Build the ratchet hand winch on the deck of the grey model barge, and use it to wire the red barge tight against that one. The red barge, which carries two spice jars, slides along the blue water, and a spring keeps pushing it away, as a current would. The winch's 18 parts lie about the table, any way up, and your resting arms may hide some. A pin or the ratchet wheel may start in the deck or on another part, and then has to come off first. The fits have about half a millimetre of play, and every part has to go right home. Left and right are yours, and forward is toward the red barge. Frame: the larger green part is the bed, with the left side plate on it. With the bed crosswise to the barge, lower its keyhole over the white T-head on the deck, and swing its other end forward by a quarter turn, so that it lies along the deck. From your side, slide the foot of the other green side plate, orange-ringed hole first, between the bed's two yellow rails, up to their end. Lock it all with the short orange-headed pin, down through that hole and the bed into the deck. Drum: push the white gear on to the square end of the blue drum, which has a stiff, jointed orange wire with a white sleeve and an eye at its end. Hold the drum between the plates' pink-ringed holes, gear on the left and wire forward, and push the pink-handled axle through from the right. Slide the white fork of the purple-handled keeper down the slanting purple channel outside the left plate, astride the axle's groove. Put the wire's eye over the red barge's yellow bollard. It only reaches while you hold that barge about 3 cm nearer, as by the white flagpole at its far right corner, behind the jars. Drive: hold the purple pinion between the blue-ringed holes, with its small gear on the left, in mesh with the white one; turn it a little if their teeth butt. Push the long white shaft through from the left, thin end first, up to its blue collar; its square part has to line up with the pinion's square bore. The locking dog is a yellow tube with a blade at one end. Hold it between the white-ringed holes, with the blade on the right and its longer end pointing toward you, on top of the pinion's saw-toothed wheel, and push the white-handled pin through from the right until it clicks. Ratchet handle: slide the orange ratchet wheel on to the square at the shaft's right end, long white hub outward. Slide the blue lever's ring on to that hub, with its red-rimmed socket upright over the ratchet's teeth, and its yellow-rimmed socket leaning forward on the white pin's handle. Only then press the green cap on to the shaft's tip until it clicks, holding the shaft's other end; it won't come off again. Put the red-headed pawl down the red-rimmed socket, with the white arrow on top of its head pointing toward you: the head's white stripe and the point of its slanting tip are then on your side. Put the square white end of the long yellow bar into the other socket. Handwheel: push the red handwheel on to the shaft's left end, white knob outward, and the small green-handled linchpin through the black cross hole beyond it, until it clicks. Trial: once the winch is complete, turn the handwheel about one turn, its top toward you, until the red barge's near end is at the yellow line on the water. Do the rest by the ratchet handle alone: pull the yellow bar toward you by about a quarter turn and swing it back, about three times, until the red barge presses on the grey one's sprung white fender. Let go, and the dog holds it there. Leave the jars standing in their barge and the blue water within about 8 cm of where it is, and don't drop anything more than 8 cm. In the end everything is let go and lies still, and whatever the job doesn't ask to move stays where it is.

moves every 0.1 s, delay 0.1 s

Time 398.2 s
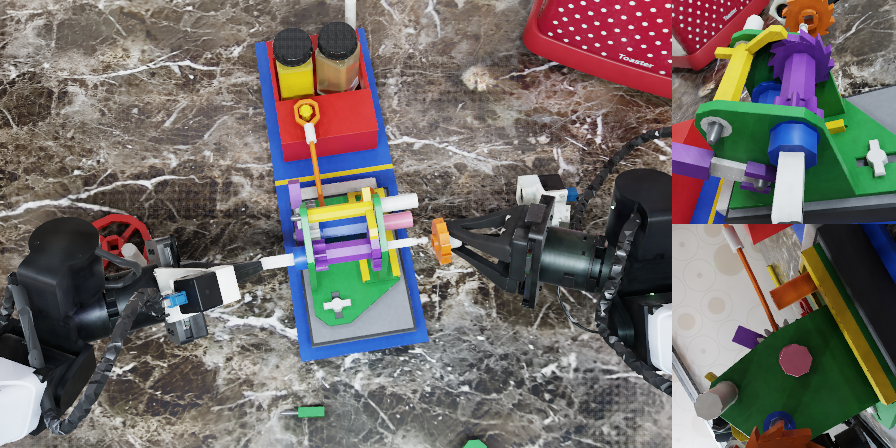C569 R529689316408523531507589454017 L480689309589529535522540411000

hold
R501502501
R501502501
R500502500
R501503500
R501503500
R501503500
R500503499
R500503499
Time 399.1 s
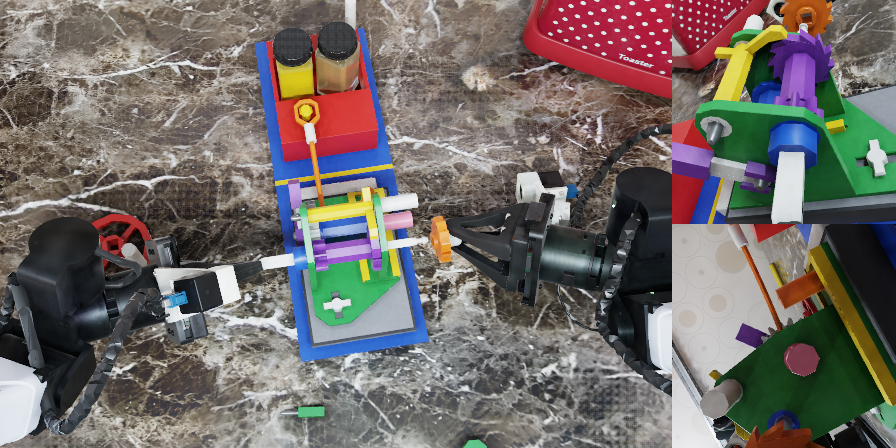C569 R529688316408522531507589455017 L480689309589529535522540411000

R500502499
R500502500
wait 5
R500500500501501500490
hold
hold
R500500500
R500501500501501500490
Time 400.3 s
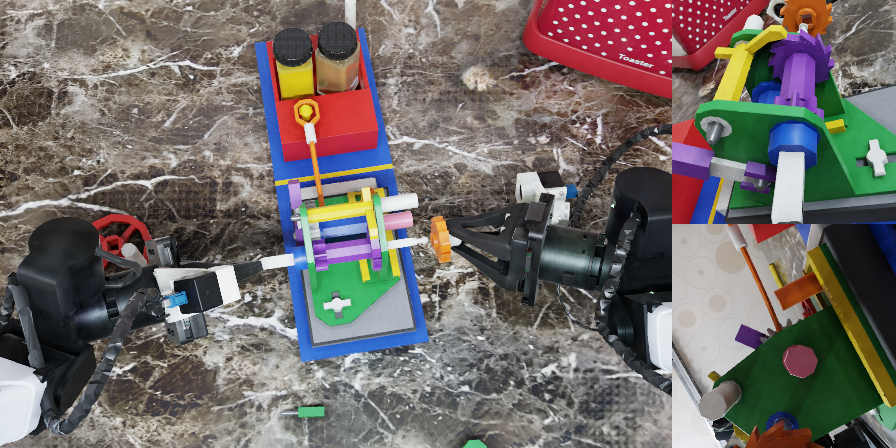C569 R529689317408522531507589455017 L480689309589529535522540411000

hold
R499501500501500500490
hold
R499501500502500500490
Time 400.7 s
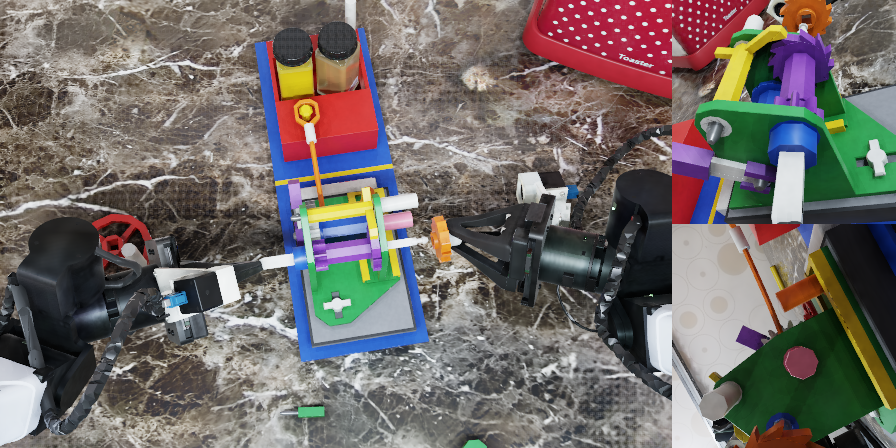C569 R529689317408522532506590456017 L480689309589529535522540411000

hold
hold
R499500501
hold
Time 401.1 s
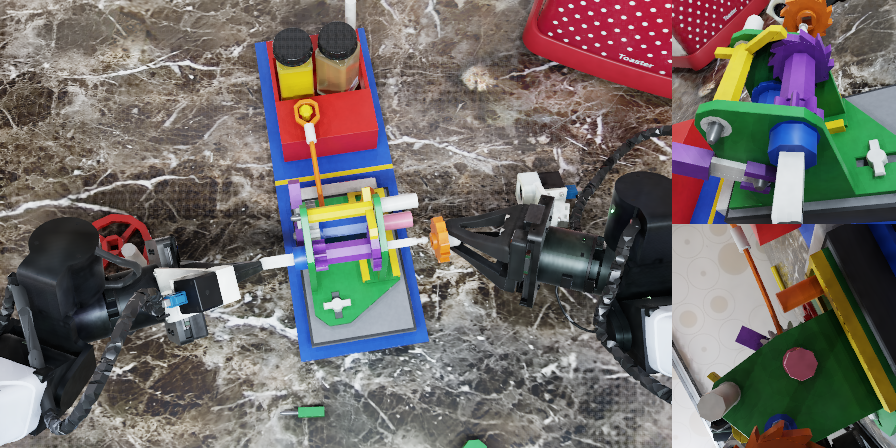C569 R529689317408522532506590458017 L480689309589529535522540411000

R499500500501500500490
hold
hold
R500501500501500500490
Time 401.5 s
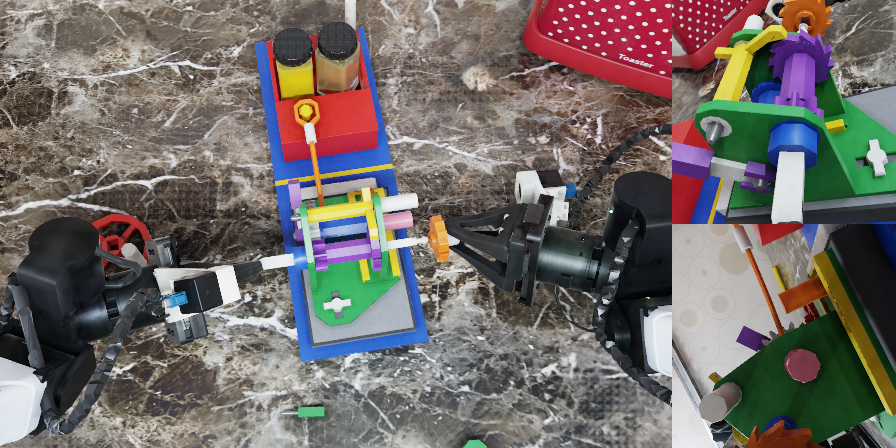C569 R529689317408521532506591458017 L480689309589529535522540411000

hold
R500501500501500501490
hold
hold
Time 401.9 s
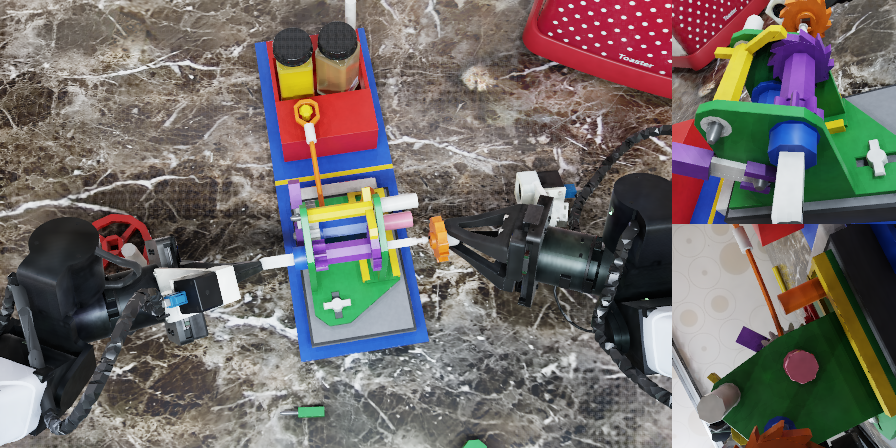C569 R529689317408521533506591459017 L480689309589529535522540411000

R499499501502500500490
hold
hold
R500501500501500500490
